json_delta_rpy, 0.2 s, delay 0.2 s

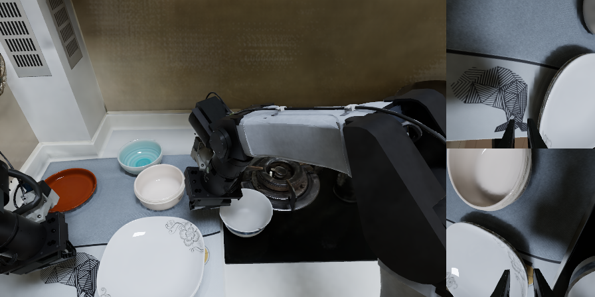R 325 38 80, 13 40 -91, 28 -89 -35, 25. L 225 271 75, 28 -22 -93, 24 -92 29, 15. Camera -64 -11 569, 75 0 -66, -2 -100 -2

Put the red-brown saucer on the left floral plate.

{"right": {"position": {"x": 26.4, "y": 8.4, "z": -1.2}, "rotation": {"roll": -4.4, "pitch": -1.9, "yaw": 3.3}, "grip": 0.34}, "left": {"position": {"x": 25.8, "y": 12.8, "z": -4.5}, "rotation": {"roll": 9.6, "pitch": -2.3, "yaw": -9.1}, "grip": 0.19}}
